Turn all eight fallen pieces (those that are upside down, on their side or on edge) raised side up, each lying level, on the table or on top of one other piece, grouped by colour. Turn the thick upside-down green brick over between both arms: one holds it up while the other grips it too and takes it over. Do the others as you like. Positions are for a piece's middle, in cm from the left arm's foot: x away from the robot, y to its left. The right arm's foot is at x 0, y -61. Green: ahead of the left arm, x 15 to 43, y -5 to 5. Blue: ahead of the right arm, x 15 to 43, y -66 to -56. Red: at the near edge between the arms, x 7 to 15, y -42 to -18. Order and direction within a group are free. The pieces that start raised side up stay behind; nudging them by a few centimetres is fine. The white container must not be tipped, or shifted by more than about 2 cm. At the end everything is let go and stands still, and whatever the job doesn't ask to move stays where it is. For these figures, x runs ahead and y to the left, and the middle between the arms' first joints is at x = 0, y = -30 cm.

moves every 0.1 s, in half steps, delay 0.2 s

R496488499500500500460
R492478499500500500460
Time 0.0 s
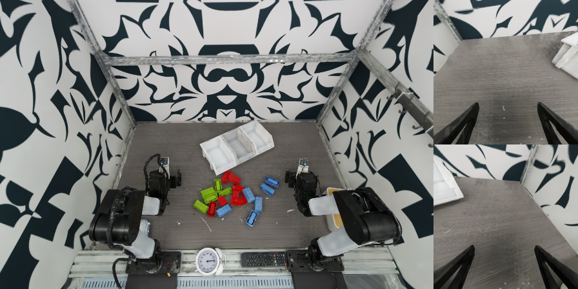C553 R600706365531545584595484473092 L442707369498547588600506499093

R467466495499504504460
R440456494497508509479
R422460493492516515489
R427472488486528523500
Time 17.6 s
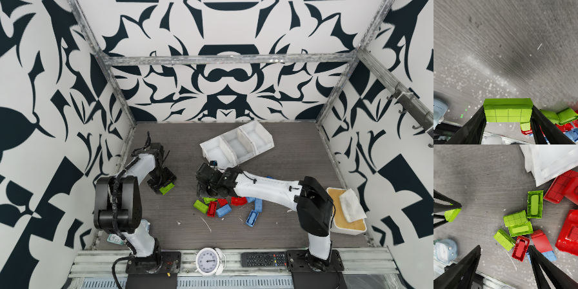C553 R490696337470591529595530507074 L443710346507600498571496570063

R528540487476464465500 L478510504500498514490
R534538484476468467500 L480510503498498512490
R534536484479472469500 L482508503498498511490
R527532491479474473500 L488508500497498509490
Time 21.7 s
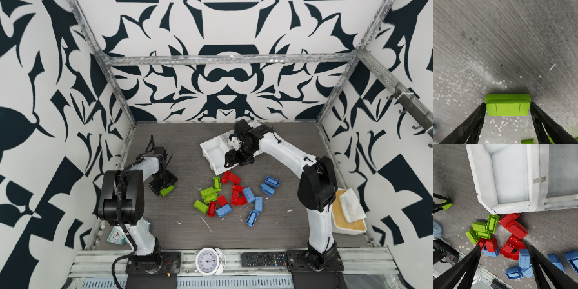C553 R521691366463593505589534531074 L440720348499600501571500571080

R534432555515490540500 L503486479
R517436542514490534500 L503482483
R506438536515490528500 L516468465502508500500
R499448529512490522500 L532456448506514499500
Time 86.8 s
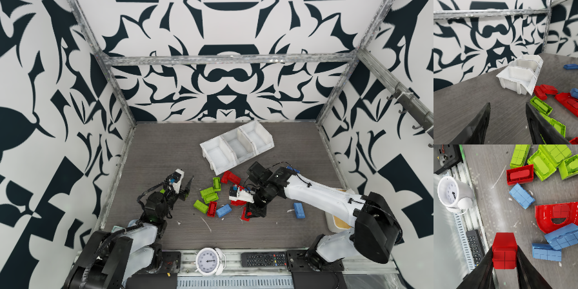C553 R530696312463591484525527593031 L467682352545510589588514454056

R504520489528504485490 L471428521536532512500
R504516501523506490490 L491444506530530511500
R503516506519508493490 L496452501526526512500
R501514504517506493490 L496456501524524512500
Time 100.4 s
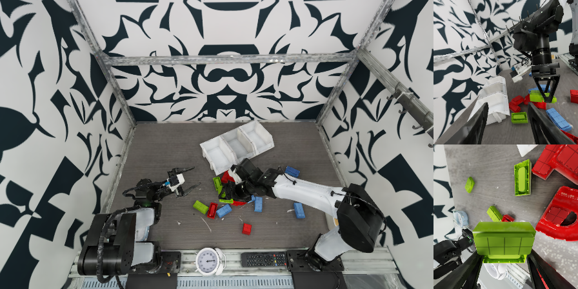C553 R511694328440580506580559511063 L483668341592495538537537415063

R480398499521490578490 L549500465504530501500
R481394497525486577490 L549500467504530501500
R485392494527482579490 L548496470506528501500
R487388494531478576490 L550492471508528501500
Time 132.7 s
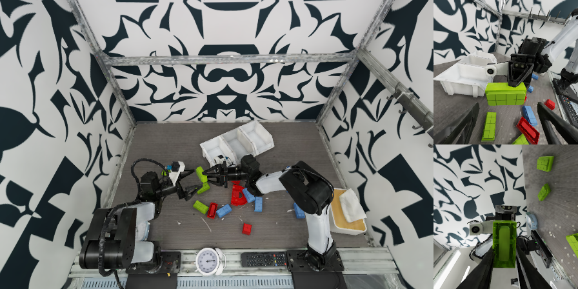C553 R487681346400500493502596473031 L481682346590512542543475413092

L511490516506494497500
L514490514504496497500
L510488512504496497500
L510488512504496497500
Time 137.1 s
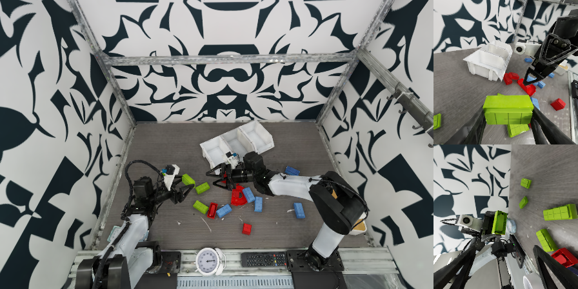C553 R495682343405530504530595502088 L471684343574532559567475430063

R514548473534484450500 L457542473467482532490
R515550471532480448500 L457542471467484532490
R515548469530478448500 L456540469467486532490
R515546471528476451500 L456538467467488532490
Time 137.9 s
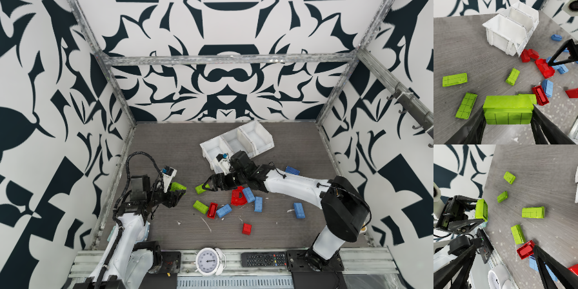C553 R494687337423564506561569540088 L460692338550565557584481449063

R521570468517466446500 L457536463465496532490
R523574468515466445500 L459534462465500532490
R523570468515464445500 L461532460465500532490
R523566468515462447500 L461530460464502530490
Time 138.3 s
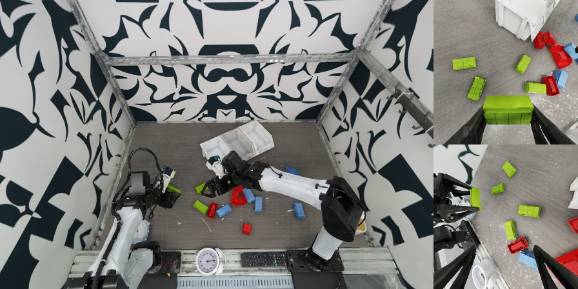C553 R494688334436576506565550558088 L453695336536580549589487456063

R525566467513460447500 L463530460463504531490
R527566467512460447500 L461530458463506531490
R527566467511460445500 L461530458463506531490
R527564467509458446500 L462528456462508529490
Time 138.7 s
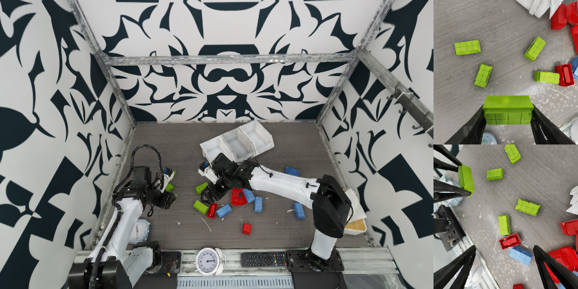C553 R493691332451587506561530573088 L448699333524590536590493457063

R529562467507458446500 L462528456460510527490
R533562468505456446500 L462526456460510527490
R535562468505458446500 L464526453462512525490
R536556472501468457500 L473518458468510517490
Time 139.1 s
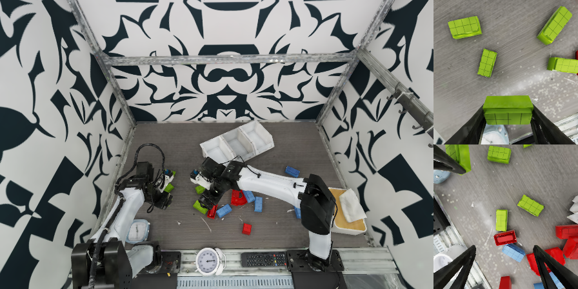C553 R492695329466594506550513586088 L443703331512597521590499456063

R536552472500472462500 L477516459474508514490
R535550476498476464500 L479514461478508512490
R529548479496478466500 L480516463477506510490
R527548477495484470500 L484514464479506508490
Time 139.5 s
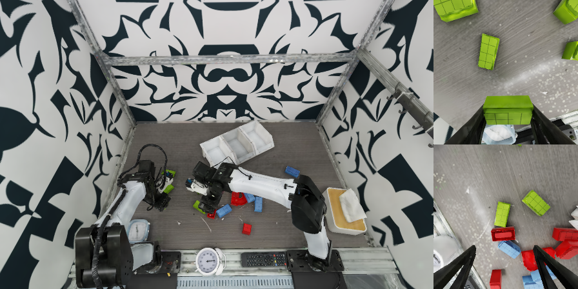C553 R493698327478597506537503593088 L439706329504599511588502453063

R529548477493488473500 L488516464481504505490
R529548479494490475500 L488516465482504503490
R525548480494490477500 L488520465482502503490
R525550480494492477500 L490524465482502503490
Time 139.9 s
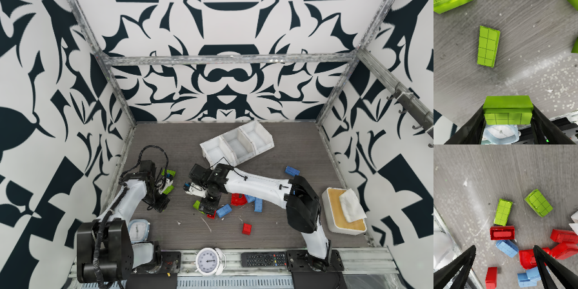C553 R493699326483598506530499595088 L437707328501600507587503451063

R523546480494494479500 L492520465484502503490
R523542482492494479500 L494516464484502501490
R524540484493496481500 L495514460484502501490
R526538484493496481500 L497514460484502501490
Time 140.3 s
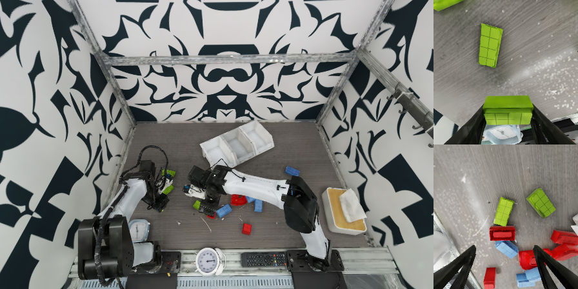C553 R493701326485599506528498596088 L436708328499600507587504451063

R526538484493498481500 L497514460484502501490
R526538484493498481500 L497514460484502501490
R524534484493498483500 L498512464486500498490
R516522487494498489500 L500506474488500500490
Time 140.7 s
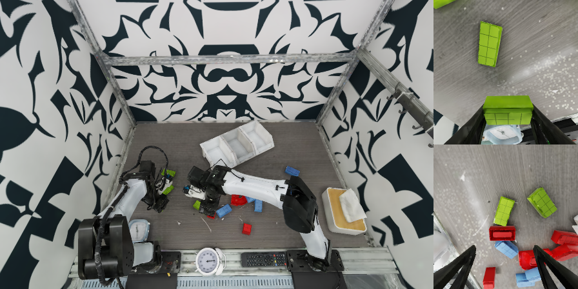C553 R494702325488599506527498596088 L436709327499600505587504450063

R511508492497498494500 L501504484492500499490
R506502497 L501502492
R504502497 L501502496
hold
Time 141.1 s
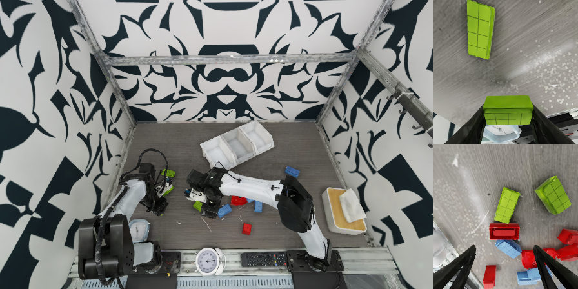C553 R496705324493600503526499597088 L436710324499600500587501450063

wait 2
R502514500498500498500 L500510502
R502528500497502494500 L500518502
R502548498494502491500 L501534504
R502566500494502489500 L502540510
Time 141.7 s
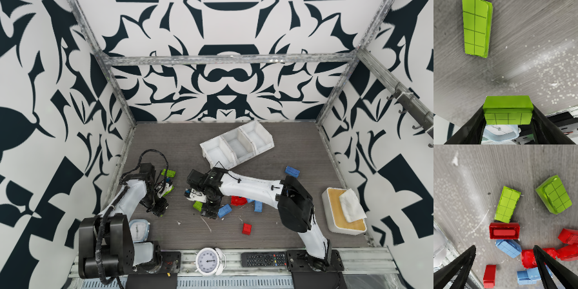C553 R496706324494600503526499597088 L436711323499600499586500450063

R500564500494502491500 L500540514
R496552503497502494500 L499534518508500499490
R494536503 L499524520510500500490
R496528503 L501518518508500501490
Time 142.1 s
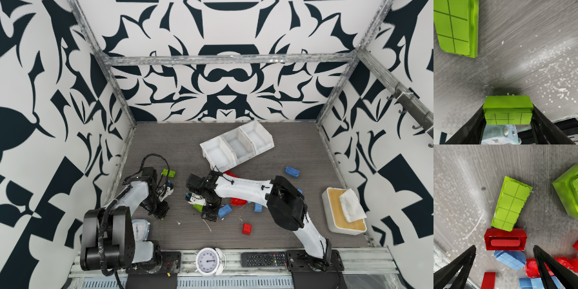C553 R497715323500600499526500597088 L436717321500600496586498450063

R496518503 L501510516508500499490
R498514502 L500504514506500499490
R498510502500502498488 L500504514506500499527
R500510500500502498488 L500504514506500499527
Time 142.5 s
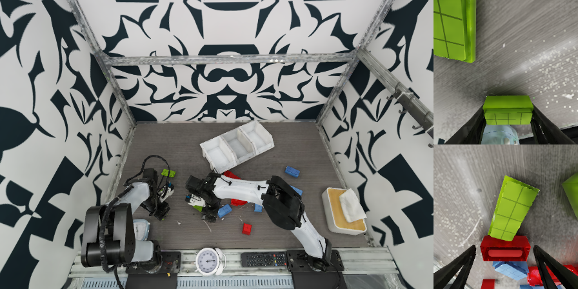C553 R496718323501600499526500597088 L436720322499600497586499450063

R500510500500502498493 L500504512506500499518
R498504502 L501502508
L501500506
L503500504
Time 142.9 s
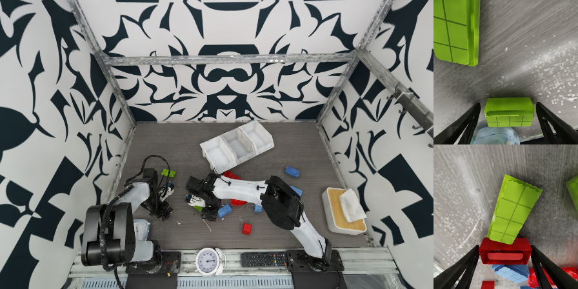C553 R496719323501600499526501597077 L436720323499600499586500449088

R498500502500502500477 L503486504
R498500502500502500477 L504474501
R498498502500502502488 L512454500505496495500
R496498503500502502492 L521434503511492492500
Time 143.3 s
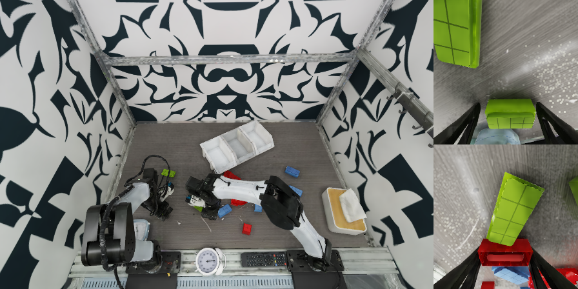C553 R496719323502600499526501597065 L436720323499600499586500449088

R496486503500500502492 L534426507522482486500
R496472503500500502492 L545428505527476479500
R501448504 L555436499528470471475
R507426503 L560444494527468465475
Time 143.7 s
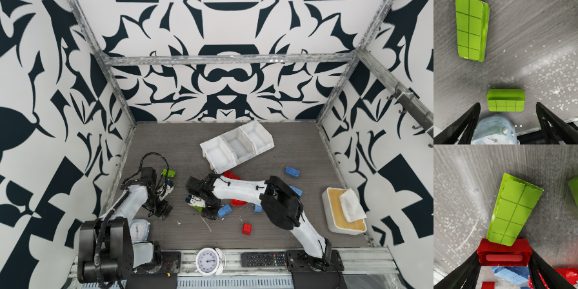C553 R496719324501600499526500597063 L438713323502600507588502452088

R518414497 L563454488524468460487
R526402496501500504490 L567458489521470456500
R532400495504498513490 L570456492520472452500
R530402495506496523490 L570454494520474448500
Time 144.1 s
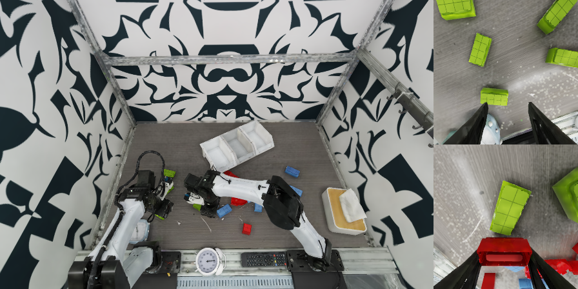C553 R496713324502600499526501597063 L445704323513596525593496464064

R529416493510494533490 L570454496519478444500
R524432496511492541490 L573452500519480442500
R516440499514488548490 L576450504516484440500
R506440501515486556490 L576446508516488440500
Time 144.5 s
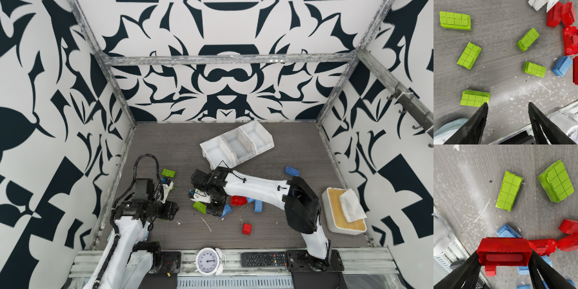C553 R502702322495600502525499597063 L454699321530588537594479473064

R496434503518486562490 L577442510516490439500
R490432504519486564490 L577440510514494437500
R488430504519484566490 L576438508512498435500
R488430504521484565490 L577432510512502435500
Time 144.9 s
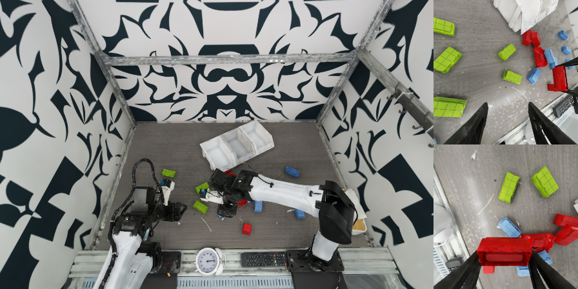C553 R508696320475596507523499597063 L464694320548575545588458477064

R490430504521484565490 L576430508510506436500
R490426502523482567490 L578426507510510436500
R490422502523482567490 L578422505506514436500
R490420500524482569490 L578420503506518436500
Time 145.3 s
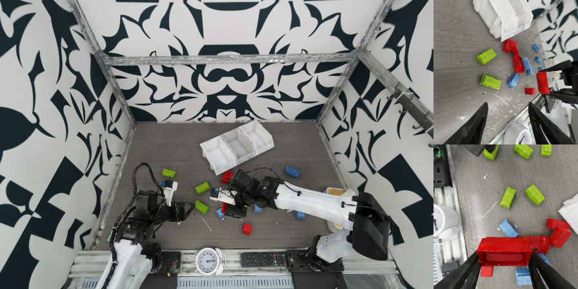C553 R511691319452587512519497598063 L474690319566559546573436477064

R490418500524482569490 L576416504504522437500
R491416497526480569490 L573416502504526439500
R493412497528480568490 L573414500502530441500
R495410495528480570490 L574410496503534443500
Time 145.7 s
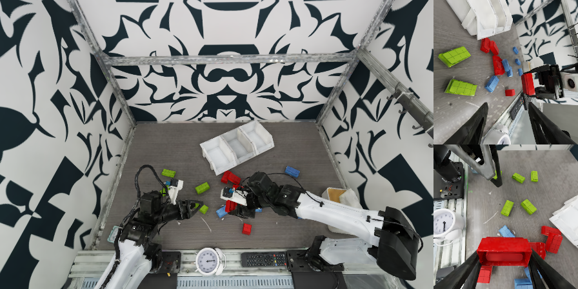C553 R514686319431571515517496598063 L484685319582541540552418477064

R499408492530480570490 L574406494503538447500
R502406489530480570490 L572404492504540449500
R504402487532480570490 L569402489506544452500
R506400487529482566490 L564404485507544454500
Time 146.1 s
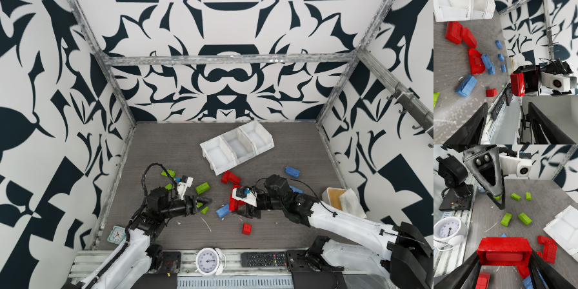C553 R517681318415550516514493599063 L495680319594524525529406480064

R502412488525484555490 L544412487512534464500
R504414487524486545490 L538406488517532467500
R506422485523488539490 L535404488519528470500
R512430486520490533490 L537416490516528475500
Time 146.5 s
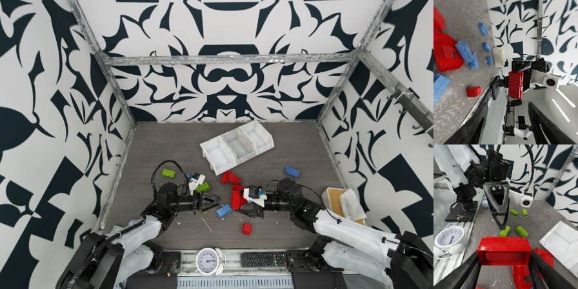C553 R519674318405528515512489599063 L503677318599511507512402487064

R512440486517492530490 L531426491514524477500
R512448488516492524490 L525436492515518481500
R512452486515494520490 L521440492515514483500
R514456488513494518490 L521442494516512485500
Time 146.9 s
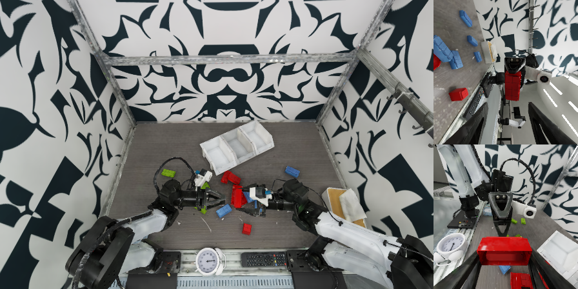C553 R520669317402517513511486598063 L508671317600503496502401487064

R514458488513496516490 L522446496514510488500
R514462488511496514490 L522452498512510490500
R512468488510496512490 L516456499512508490500
R511474490510496511490 L512462500512504490500
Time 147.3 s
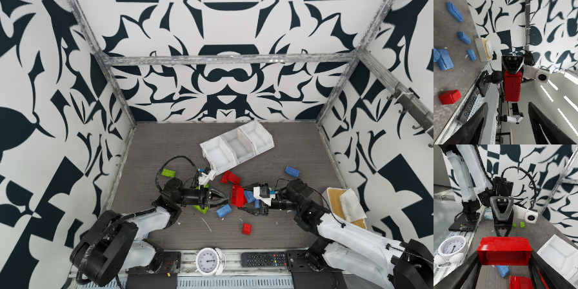C553 R521665317402513512510485598063 L511668316600499491498401486064

R507480491510498509490 L508466499511504492500
R507482491510498509490 L506466499513504492500
R507480491510498509490 L504466501513502492500
R507482493510498509490 L504466501513502492500
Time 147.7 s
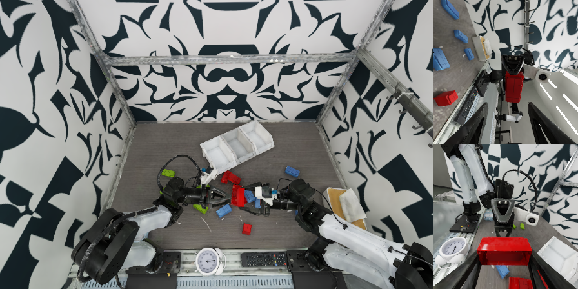C553 R521664316401511512510484598063 L512667316599499490497401486064

R505482493510498509490 L504470501511502492500
R502486498507498507490 L504478497509502494500
R502490500 L502486498505502495500
R500494500 L500494498
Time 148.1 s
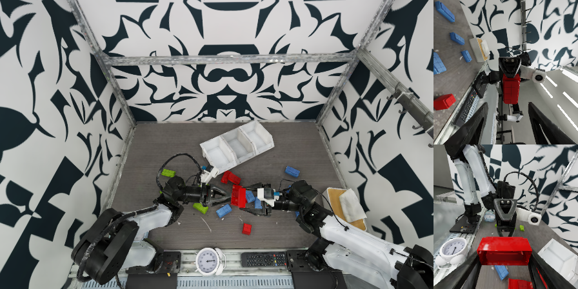C553 R522663315401508511510482598063 L513664317599497489495402482064

hold
hold
L500504502
L500506502
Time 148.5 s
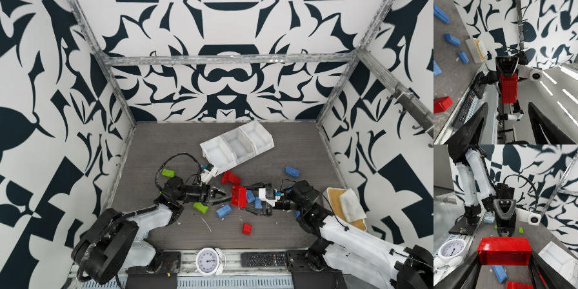C553 R522661315401506511510480597063 L513663316599495488493402480064

L500506502
L500506502
L500504502
hold
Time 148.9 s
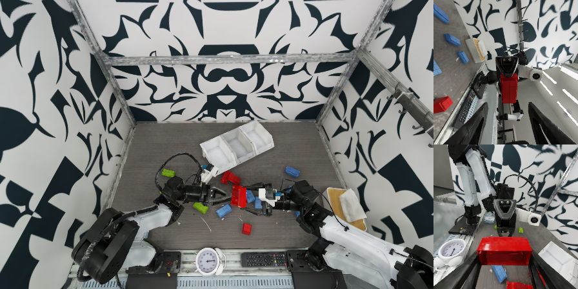C553 R522661315401506511510480597063 L513663316599495488493402480064

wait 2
L510498498
L520494497500498502500
L536490494
L546488496
L545488501502494502500
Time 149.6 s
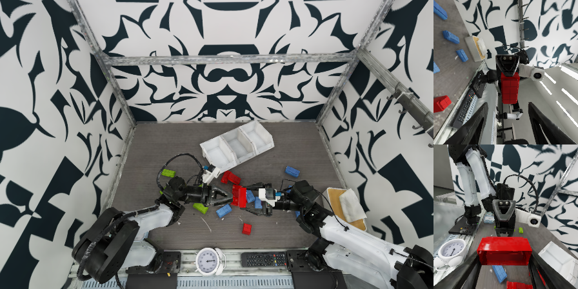C553 R522661315401506511510480597063 L515663315599496486493402481064

L539492506502492502500
L530498511502490502500
L524502512502490502500
L516502512502492502500
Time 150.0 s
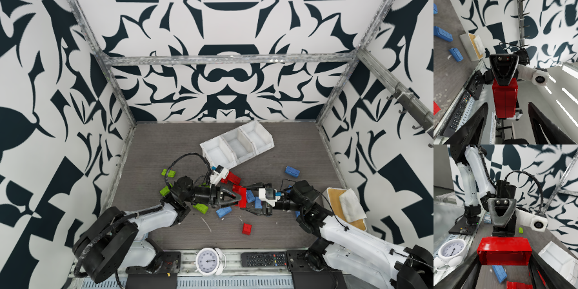C553 R522661315401506511510480597063 L521661313599496485493402481064

L510500512502494502500
L506498511504494499484
L503498508504496499484
L503498506504496499491
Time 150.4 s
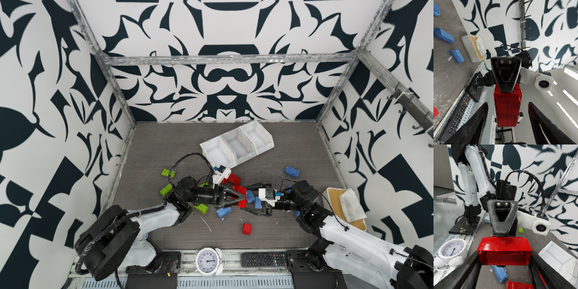C553 R522661315401506511510480598063 L523661313599497487494402482061

L503496506
L503496504
L502498502
L502498502502500500474
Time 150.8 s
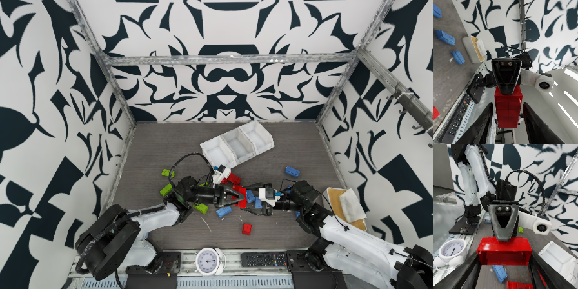C553 R522661315401507511510480598063 L524661314599497488494402481048

L500500500500500500474
L500500500500500500486
L500498500500500500492
L500498500500500500492
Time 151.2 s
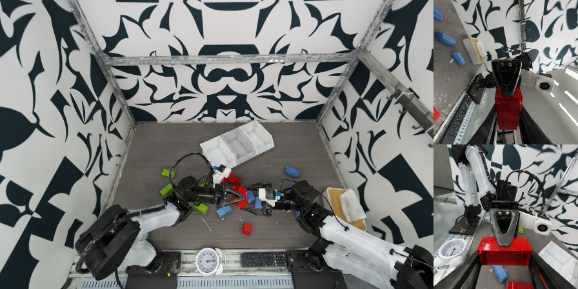C553 R522661315401506511510480598063 L524661314599497489495402480031

L500498500500500500492
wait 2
R500502500498500498527
R500502502498500498527
R500500502500500500518
R500496502
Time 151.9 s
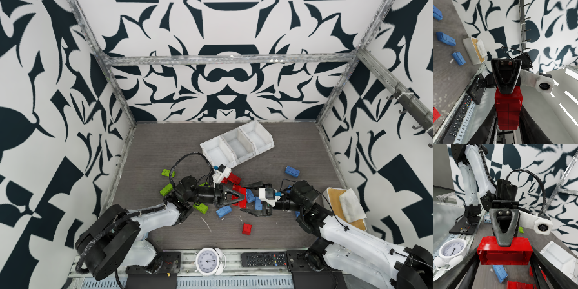C553 R522662315401507511510481598080 L524661314599497489495402480031

R500492500
R500492500
R510492498 L488504498
R518492499 L478506500
R528492497 L469518497497498505490
R531500493500498500500 L462532490493496509490
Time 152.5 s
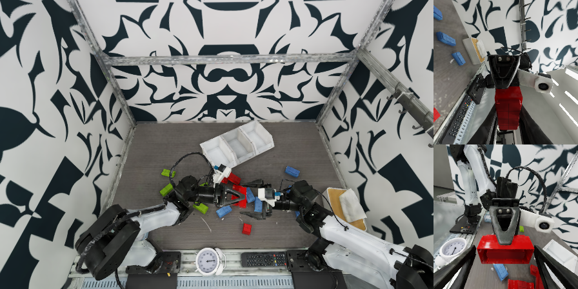C553 R523662316401507512510481598089 L524661315599497489495402480031

R533508492495498497500 L463546482487494520490
R534512494493500495500 L466558479481490532490
R532516497491502495500 L469566483476486540490
R530520499491502493500 L469582487472482549490
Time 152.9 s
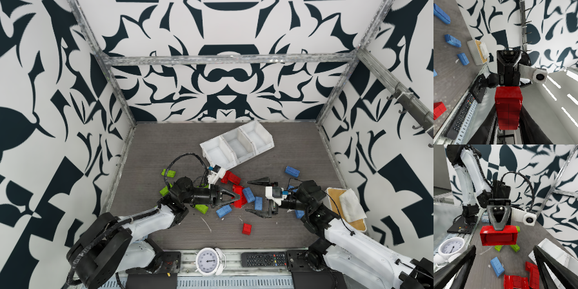C553 R528660317401506515513480597089 L520662314600500492498402480031

R529524501489502494500 L472594490471482558490
R527522504489504494500 L474592492474484561490
R527522504489504494500 L474582490480486562490
R527520506489504494500 L470580489482488562490
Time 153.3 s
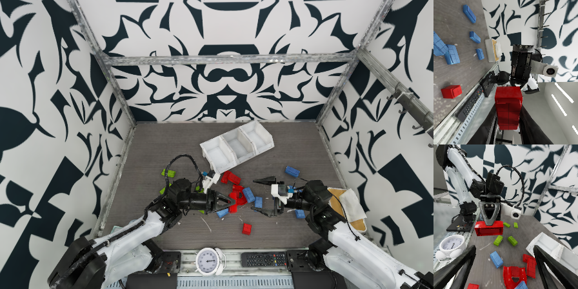C553 R533661319402508519518483597089 L515668312598519500519402489031

R526522508489504494500 L467582483486490563490
R524520508489504494500 L465582484488492563490
R522518509491504495500 L464578482490496562490
R522514511493504495500 L463576486492498562490
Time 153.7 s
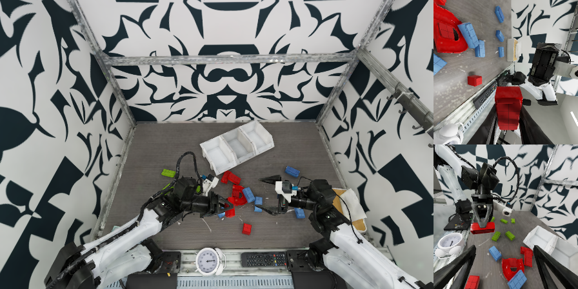C553 R538663321404511524523487596089 L512676311589545504545411496031

R522512511493504495500 L463576486494500564490
R522512512493504495500 L463576484496502563490
R520510513493504495500 L461572482498504563490
R519506515493504495500 L459570485498504561490
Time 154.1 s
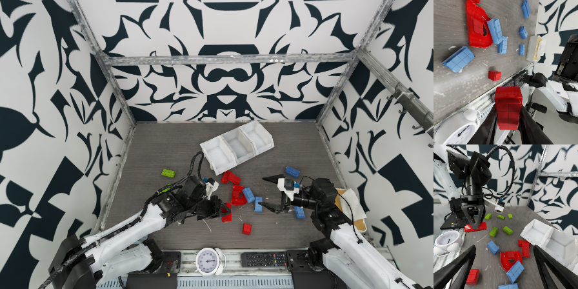C553 R542666324405514529528492596089 L509684309574568503568426497031

R519502515495504497500 L459568485500506561490
R519498517495504497500 L459566485500508561490
R517500517495502497500 L457564485500510561490
R517498517497502496500 L455562485500512561490
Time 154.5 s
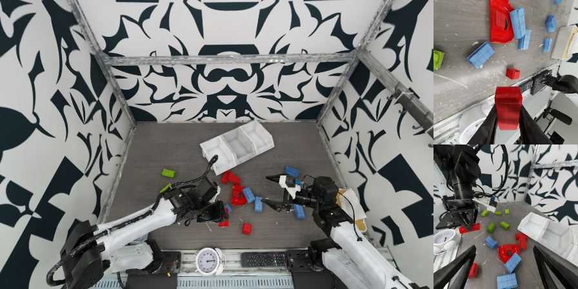C553 R546669327408518534534496594089 L506692307553585501585448492031

R517498517497502496500 L455562485502514560490
R517498517497502496500 L455560483502514559490
R510494511 L457546487499510545490
R508494509500498500500 L458540489499508541490
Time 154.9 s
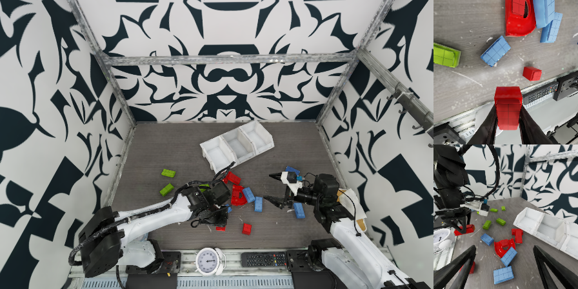C553 R549671331410522538539500592089 L504699305529596500594471484031

R507492507 L460536490500506536490
R508490509502496500500 L465536487498508537490
R505488505 L465534487497506531490
R503486506506494499500 L466530489496502527490
